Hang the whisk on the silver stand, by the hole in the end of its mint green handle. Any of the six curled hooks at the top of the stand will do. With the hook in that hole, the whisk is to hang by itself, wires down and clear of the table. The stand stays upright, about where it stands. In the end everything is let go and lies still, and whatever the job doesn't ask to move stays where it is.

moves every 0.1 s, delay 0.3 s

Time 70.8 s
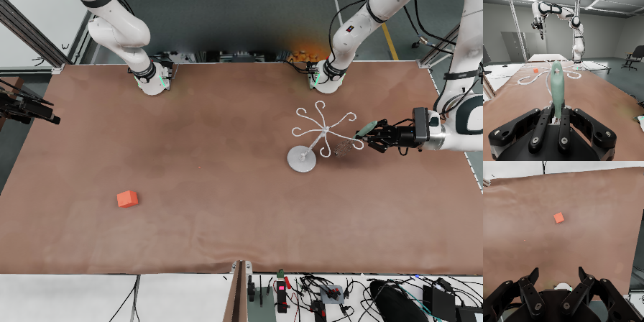C570 R352620324503599511400503503090e358568434 L607663339408533522524500597017e647577422

hold
L492505500
L484510501
L475515503
L469519505
L470518507
L472516508
L477512509
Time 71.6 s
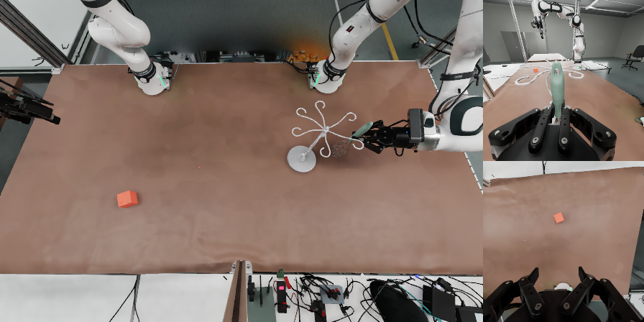C570 R352620324503599511400503503090e358568434 L603666339408533522523500597017e646577422

L481509509
L484506509
L486504509
L488502509
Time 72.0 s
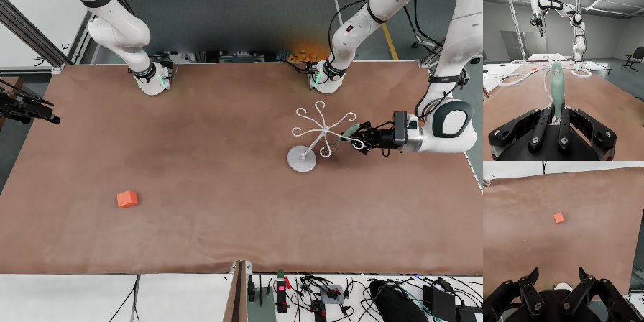C570 R352620324503599511400503503090e358568434 L595670341408532523524499597017e645577421

L489501509
L490501509
L490501509
L491500507
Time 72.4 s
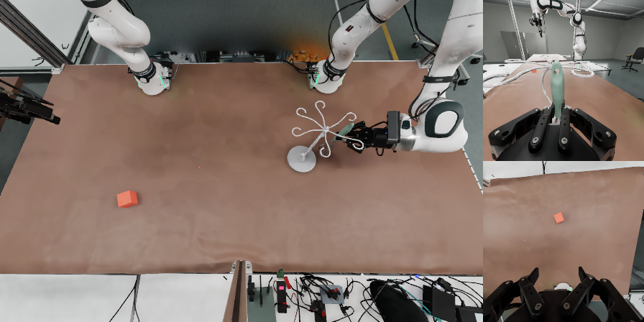C570 R352620324503599511400503503090e358568434 L592671342408532523524499597017e644576422

L492500507
L493500506
L494500505
L495500504
